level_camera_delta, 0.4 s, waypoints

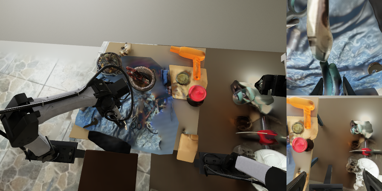R 447 555 244, 4 90 44, 100 0 -9, 92. L -151 802 227, -1 100 1, -81 -1 -58, 30. Camera 858, 0 94 35, 100 0 0

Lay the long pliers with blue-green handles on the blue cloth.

R500500500500500500500 L492505496499452501470
